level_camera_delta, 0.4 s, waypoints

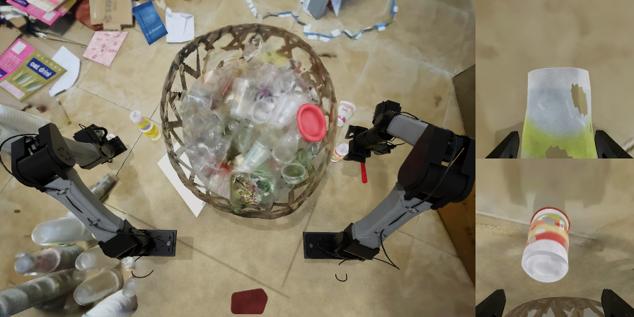R 415 833 257, -14 99 3, -18 0 -98, 85. L -545 934 291, -25 88 40, 84 0 54, 70. Camera 964, -1 97 25, 100 1 0

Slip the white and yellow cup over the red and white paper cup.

R506486505504500499501 L500500501500500500494
